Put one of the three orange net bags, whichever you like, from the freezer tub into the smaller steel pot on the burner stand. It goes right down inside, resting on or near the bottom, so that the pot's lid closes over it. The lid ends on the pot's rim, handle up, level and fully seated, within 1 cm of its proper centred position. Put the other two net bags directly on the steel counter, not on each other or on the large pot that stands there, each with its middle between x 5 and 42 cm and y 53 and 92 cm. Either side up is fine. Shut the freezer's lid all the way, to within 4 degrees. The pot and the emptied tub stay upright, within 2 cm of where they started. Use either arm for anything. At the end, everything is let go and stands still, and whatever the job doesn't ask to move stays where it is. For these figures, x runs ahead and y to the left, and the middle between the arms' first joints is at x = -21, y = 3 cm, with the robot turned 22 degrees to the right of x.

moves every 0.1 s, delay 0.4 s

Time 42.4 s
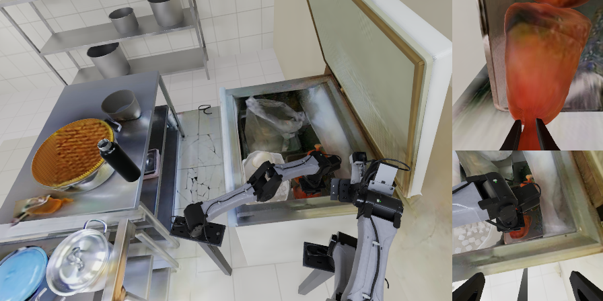C553 R575682340506578562600497494092 L562763369499600490600502506017

L504467502504499495490
L506468503504499495490
L506466504504500494490
L506454506504500494490
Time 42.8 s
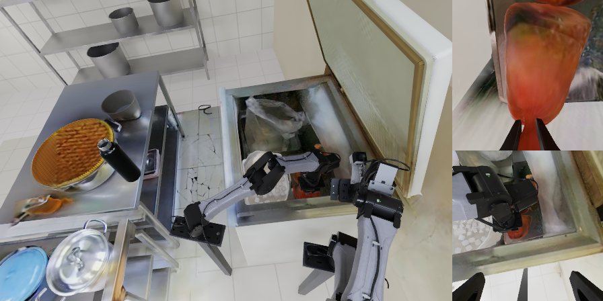C553 R575682340506578562600497494092 L560756368501600490600499505017

L505441509505500494490
L503425513506499493490
L500413515506499492490
L502430516506499492490
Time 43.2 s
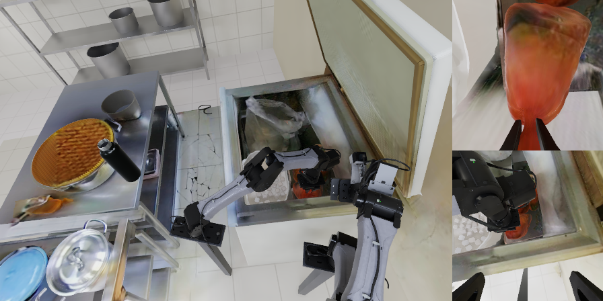C553 R575682340506578562600497494092 L559750367502599490600498505017

L498429515507498491490
L494430512507499491490
L486425506506498491490
L480420502506498490490
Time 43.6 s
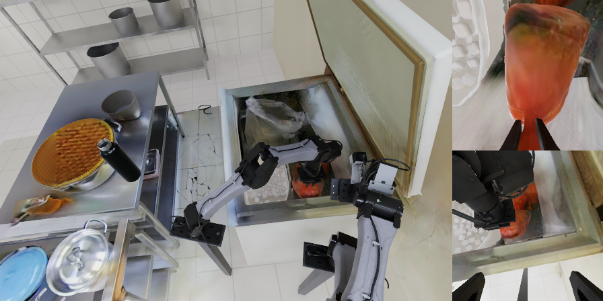C553 R575682340506578562600497494092 L556731368504599490600497506017

L475420503506496490490
L474423507506495489490
L472430514507493489490
L470437520507491488490
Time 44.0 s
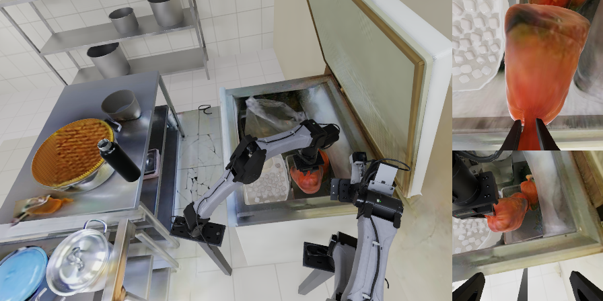C553 R575682340506578562600497494092 L551711370508599494599492509017

L467443526508489488490
L465446530508488487490
L463450533509487487490
L463452534511487486490
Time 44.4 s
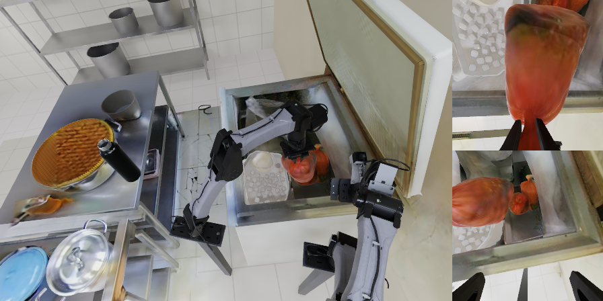C553 R575682340506578562600497494092 L538687372514599498598486516017

L463454534512486485490
L463455534513486485490
L470464534513487487490
L477473535512488489490
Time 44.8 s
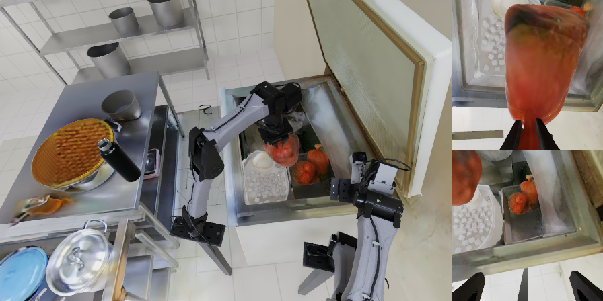C553 R575682340506578562600497494092 L523673379519598503594481529017

L483482537511489490490
L495489534510493491490
L493493537510492492490
L490494539510492492490
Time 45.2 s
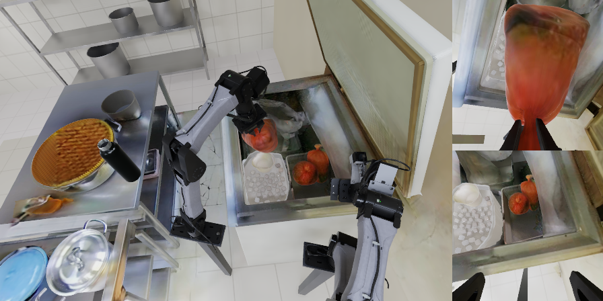C553 R575682340506578562600497494092 L502660386523597513585474546017

L484494542511490493490
L490493539512492493490
L488493537512492493490
L485494537512491494490
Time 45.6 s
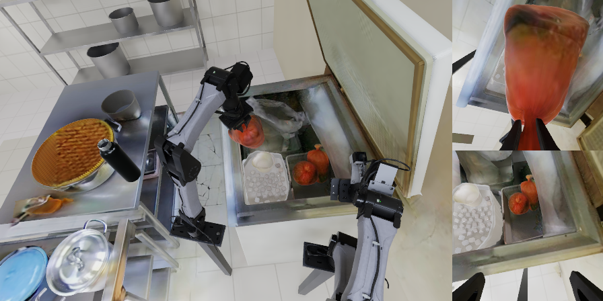C553 R575682340506578562600497494092 L493660391520597514579476556017

L480495539511490494490
L485495539512491494490
L482497537512491495490
L480498535511491496490
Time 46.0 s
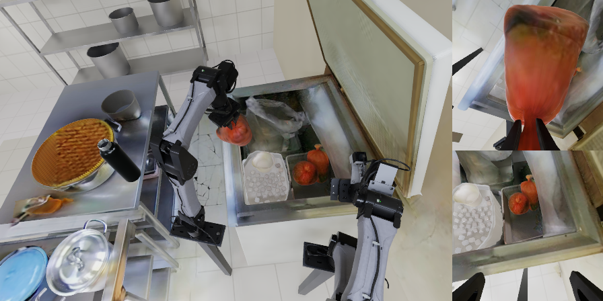C553 R575682340506578562600497494092 L483661395517597515572477565017

L476498536511490496490
L480496537512491496490
L483497534512493497490
L487497531512495497490
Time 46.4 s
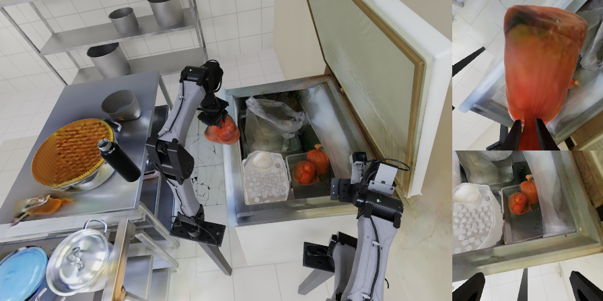C553 R575682340506578562600497494092 L473662399515598515563479575017

L489498530512495497490
L490497530513496497490
L492496530513497497490
L496495531514498497490
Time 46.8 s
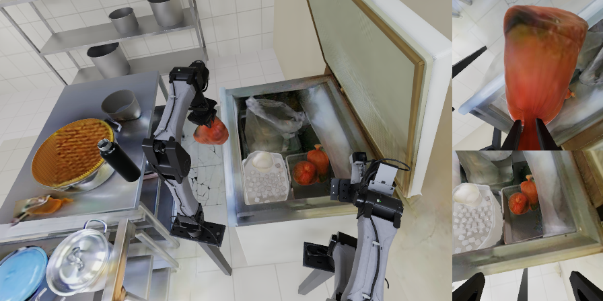C553 R575682340506578562600497494092 L462663401512598515553481583017

L498494532514499498490
L498495532514499498490
L498495532514499498490
L496496532513498498490
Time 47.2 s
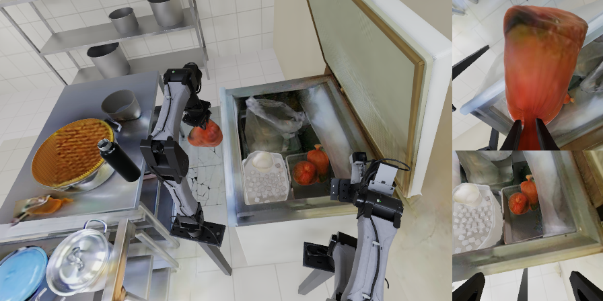C553 R575682340506578562600497494092 L456664401511598514548482586017

L498496532513499498490
L501495532514500498490
L504495531514501498490
L505495531513501498490
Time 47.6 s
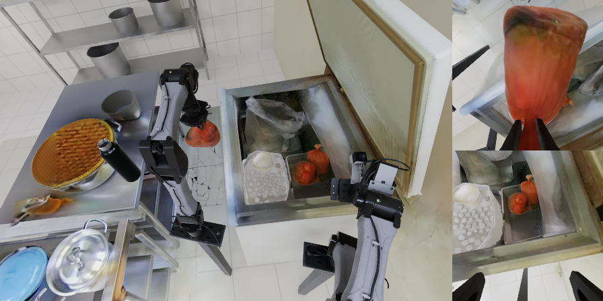C553 R575682340506578562600497494092 L454664402510598515545482587017

L505496531513501498490
L505495531514501498490
L505495531514502498490
L505495531514501498490
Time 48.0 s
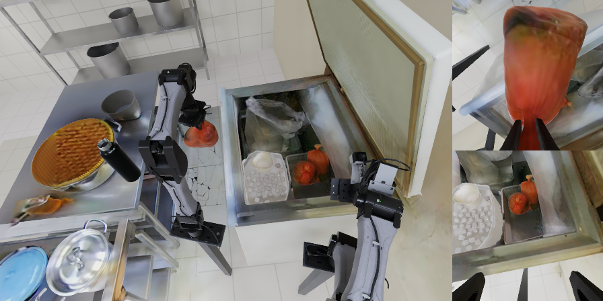C553 R575682340506578562600497494092 L453664402510598514544483588017

L505495531514501498490
L505495531514501498490
L505495531514501498490
L505495531514501498490
L505494531514501498490
L505494531514501498490
L505493529513501498490
L505494527512501498490
L504494525511501499490
L504494524511501499490
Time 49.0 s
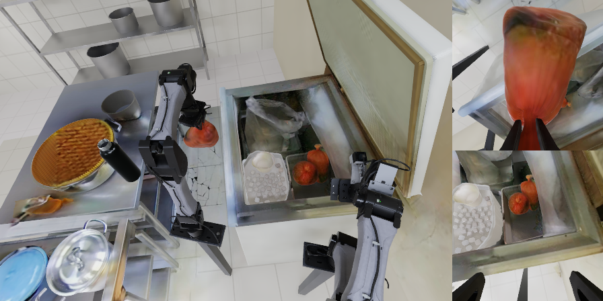C553 R575682340506578562600497494092 L453664403510598516544481588017

L504494524511501499490
L504494524511501499490
L504494524511501499490
L504494524511501499490
L504494524510501499490
L503495522510501499490
L503495519508501499490
L502496516507501499490
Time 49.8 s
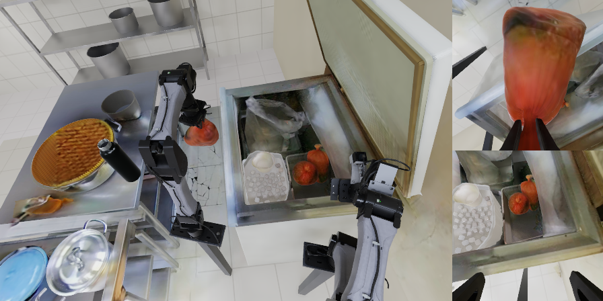C553 R575682340506578562600497494092 L453664404510598518544479587017

L502496514506501499490
L502496514506501499490
L503496514506501499490
L503496514506501499490
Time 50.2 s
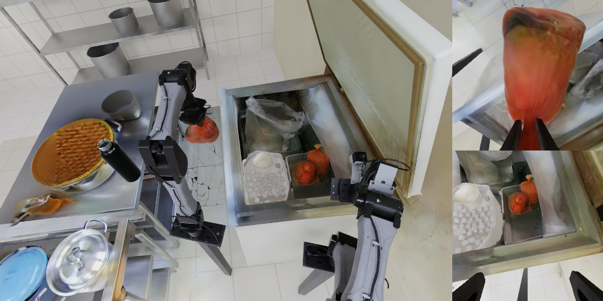C553 R575682340506578562600497494092 L454664406511597521544477587017

L503496514506501499490
L503496514506501499490
L503496514506501499490
L503497514506501499490
L502497512505501499490
L502498509504501499490
L501499506
L502499504
L502499504
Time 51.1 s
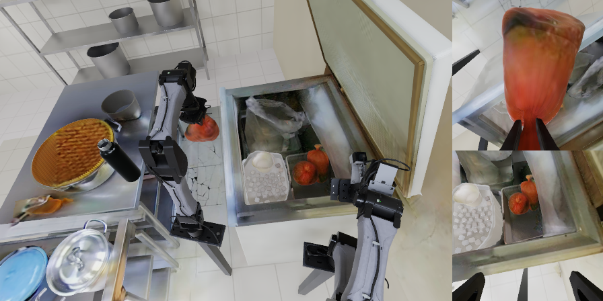C553 R575682340506578562600497494092 L454663408511596524544473586017

L502499504
L501499504
L501499504
L502499504
L502499504
L502499504
L491499494501497500490
L479499483501493500490
L474498478501491500490
L467496471502487501490
L466495470502485502490
L466498468502483502490
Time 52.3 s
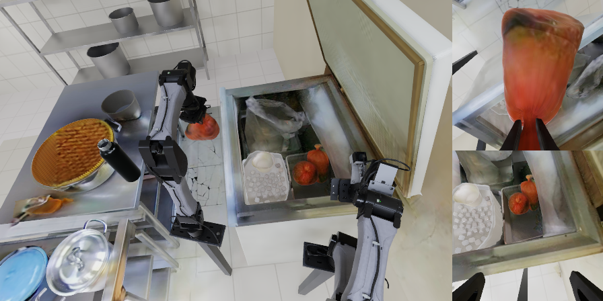C553 R575682340506578562600497494092 L453664408511596525543472586016

L462501471502480503490
L459503473501478503490
L467504482501481503490
L466504487502480504490
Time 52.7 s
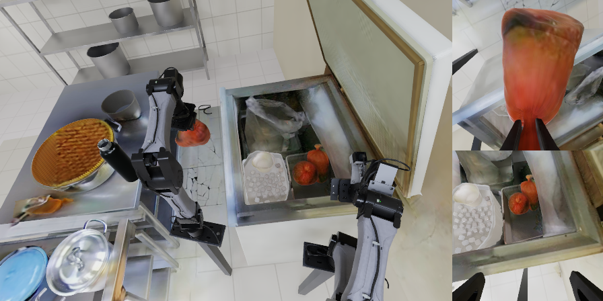C553 R575682340506578562600497494092 L443662398508595529530470591016

L465505489503478504490
L461506489505475503490
L457505489506473505490
L456503489506472506490
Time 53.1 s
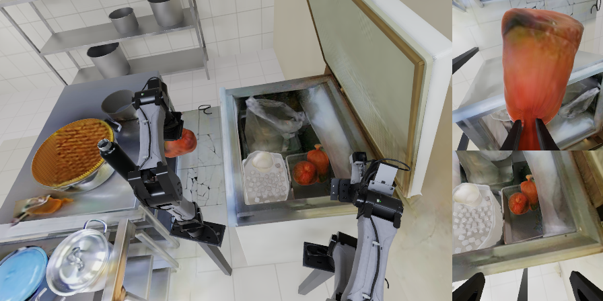C553 R575682340506578562600497494092 L432662390501595530512470595016

L457503490506472507490
L455504489506472507490
L453506487505471507490
L450510487504473507490
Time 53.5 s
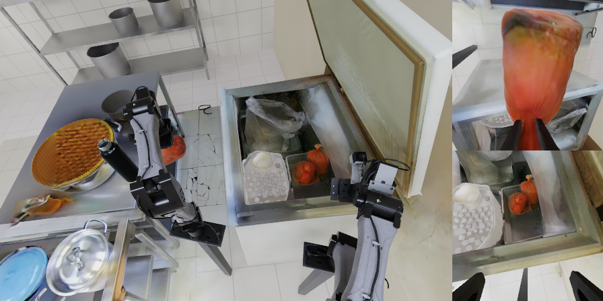C553 R575682340506578562600497494092 L422664384494594533488467594016

L448513488503476508490
L449514490503480508490
L448515494503484509490
L447516497503487509490
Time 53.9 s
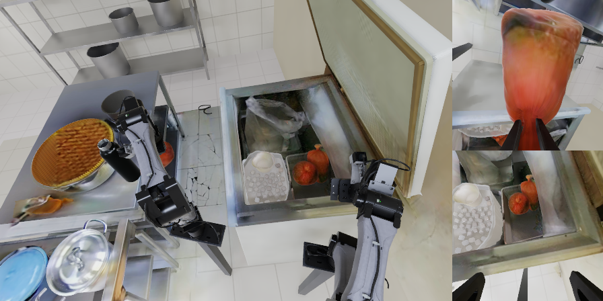C553 R575682340506578562600497494092 L411666378484593533463463586016

L446516499502489509490
L456512503502493508490
L455515505500496507490
L453522507499497506490
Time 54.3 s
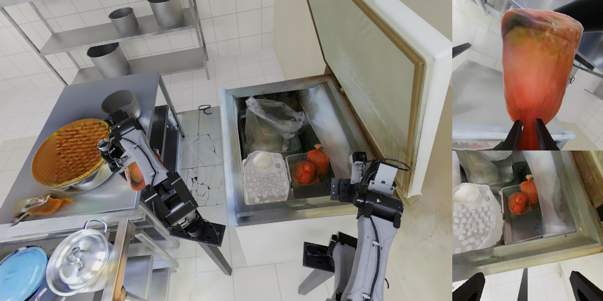C553 R575682340506578562600497494092 L399672373477593529447463576016

L447528505499497505490
L455524505499498505490
L456522506499499505490
L454521507500499505490
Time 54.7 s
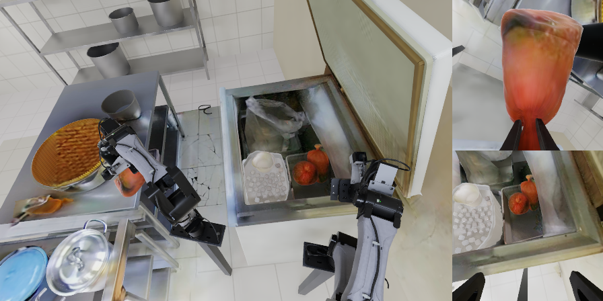C553 R575682340506578562600497494092 L390675371472592529442460571016

L449524507500499505490
L454521506500499505490
L459519505500499506490
L464515505501500506490
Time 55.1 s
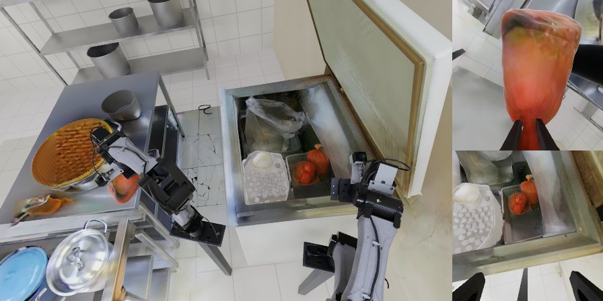C553 R575682340506578562600497494092 L380682370471592525438462569016

L466515505501500505490
L467515505500500504490
L471515504500500504490
L474511505500501504490
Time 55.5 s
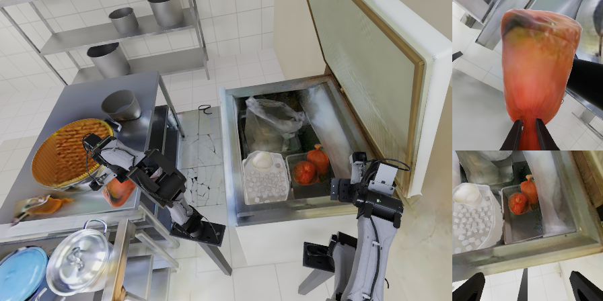C553 R575682340506578562600497494092 L370688369470592524436462567016

L475508505501501505490
L475507506501501505490
L475507506501500505490
L475508506500500504490
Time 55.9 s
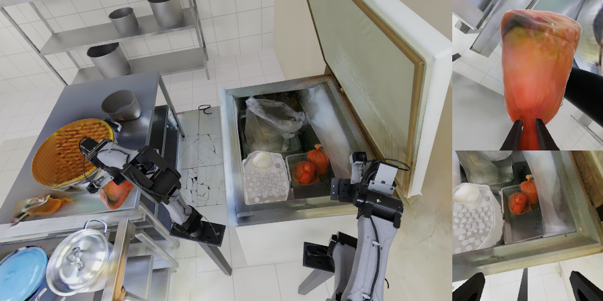C553 R575682340506578562600497494092 L365692369470593523435463566016

L477506505500500504490
L479504505501501504490
L481500505501501505490
L481498506501501506490
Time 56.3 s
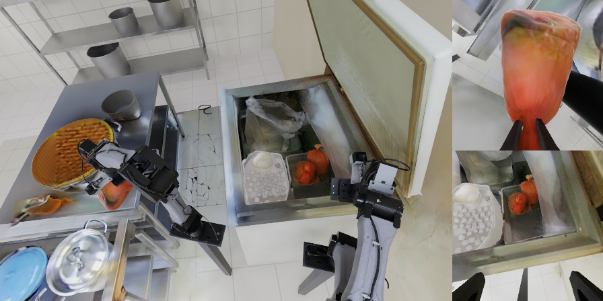C553 R575682340506578562600497494092 L363694369469592522434462565016

L482498507501501506490
L482499506501501505490
L482499506501501505490
L482499506501501505490
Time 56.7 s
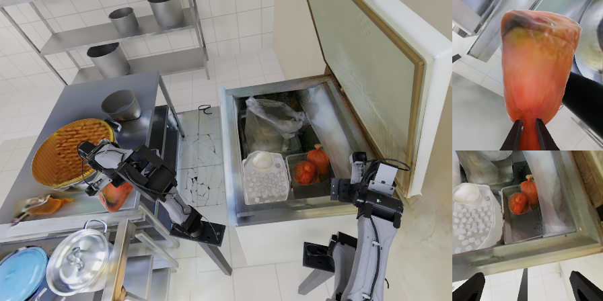C553 R575682340506578562600497494092 L362695368470593522434463565016

L482499506501501505490
L482499506501501505490
L482499506501501505490
L484498506501501505490
L486495505501500505490
L490493504501500504490
L492493502501500503490
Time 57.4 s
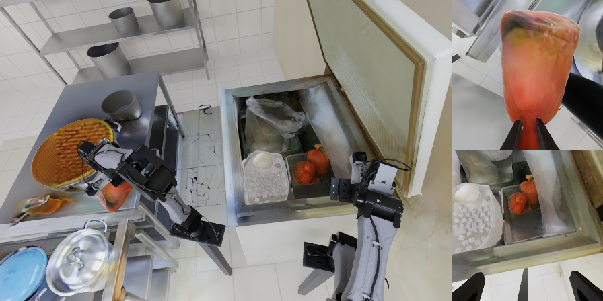C553 R575682340506578562600497494092 L362696369470593522434463566016

L494494502
L495495501
L495496501
L495496501
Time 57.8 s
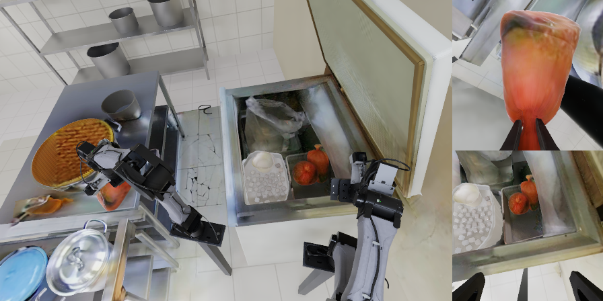C553 R575682340506578562600497494092 L359696370468592523435461566016

L495496501
L495496502
L495496502
L496496502
L496496501
L496496501
L496496501
L496496502
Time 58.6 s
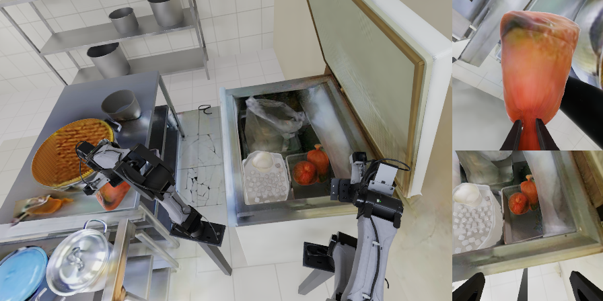C553 R575682340506578562600497494092 L359696370468592523436461566016

L497496501
L497497501
L497497501
L497497501
L497497501
L497497501
L497497501
L497497501
L497497501
L498499501
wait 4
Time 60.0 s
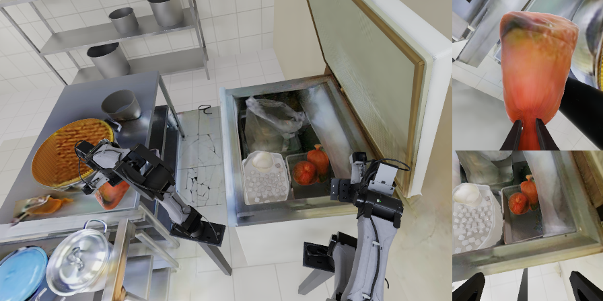C553 R575682340506578562600497494092 L358695370467591524436460566016

hold
L497511500499500501490
L494523501
L493534501498501501490
L494542500497501501490
L497547497495501499490
L498547496495500499490
L500534495496500500490
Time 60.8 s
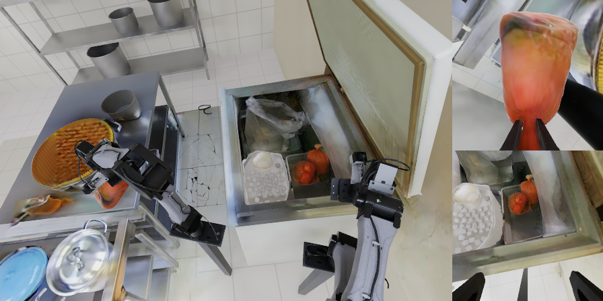C553 R575682340506578562600497494092 L356696371465591524437458565016

L502520495497500501490
L512517491496499497490
L521522486494499492490
L530529483492499487490
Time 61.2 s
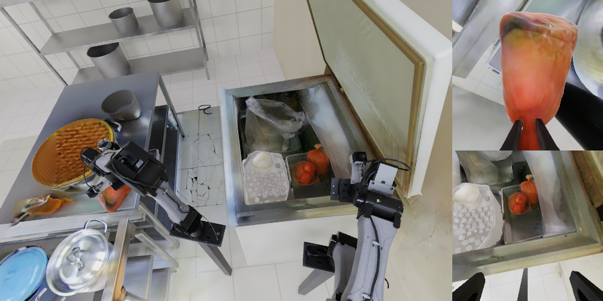C553 R575682340506578562600497494092 L353709373466591523438460567016

L538534480491499483490
L544539477490499479490
L552544474489499475490
L552544475489499475490
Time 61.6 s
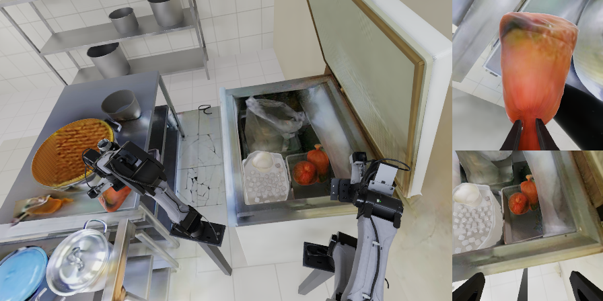C553 R575682340506578562600497494092 L353710373465591524438459567016

L552543475489499475490
L552543475489499476490
L551543475489499476490
L552543475489499475490
L551543475489499476490
L552543475489499476490
L552543475489499475536
L552543475489499475536
L552543474489499475526
L554544474488499474500
L554545473488499474500
L555545473488499474500
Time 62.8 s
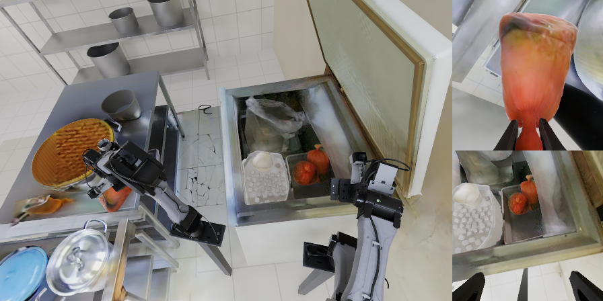C553 R575682340506578562600497494092 L352710373465590524439458567050

L555545473488499474500
L555545473488499474500
L555545472488499474500
L556545472488499473500
L556546472487499473500
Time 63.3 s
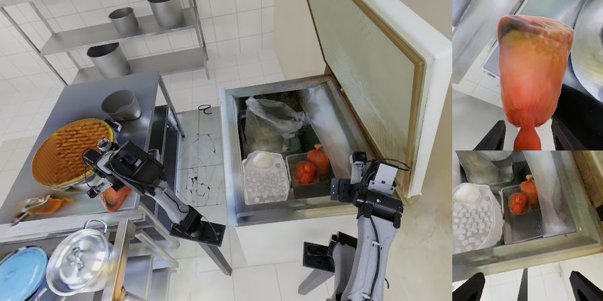C553 R575682340506578562600497494092 L352710373464590524439457567051

L556546472487499473500
L556546472487499473500
L556545472488499473500
L556546472488499473500
L556544472488499474500
L555542472488499474500
L555542473488499474500
L555541473488499474500
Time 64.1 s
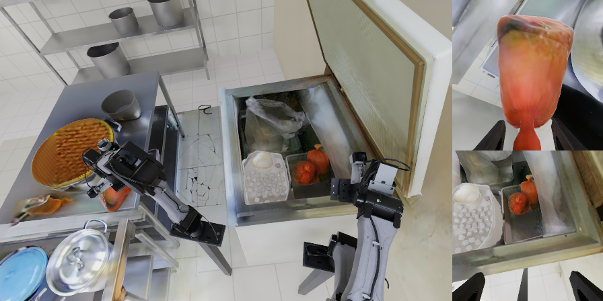C553 R575682340506578562600497494092 L352710374464590524439458567051

L500500500500500500500
hold
L504503498
L515513492496500493500
L518515490495500491500
L519515489495500491500
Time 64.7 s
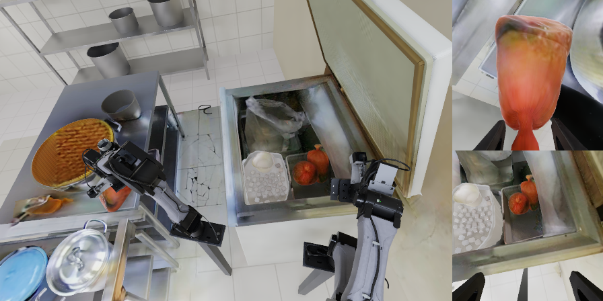C553 R575682340506578562600497494092 L348708376460587527441453566051

L519515490495500491500
L525506485495499491500
L531497481495499491500
L536480477495499491500
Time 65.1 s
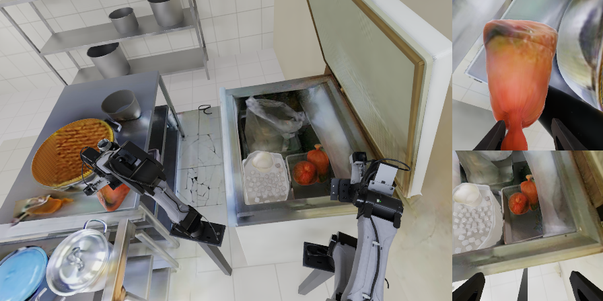C553 R575682340506578562600497494092 L347707376458586528443451566051

L542465472495499490500
L539460465494503492500
L537467458491508491500
L534501449487514490500
L530527449485519489500
L527541453485523490500
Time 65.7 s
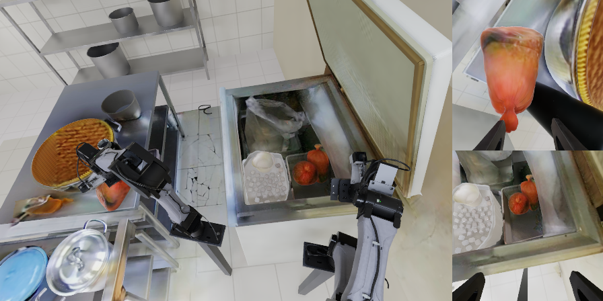C553 R575682340506578562600497494092 L347694375451581531447444563051

L526545459486526492500
L523539465488528496500
L520532468490529499500
L520529470491530500500
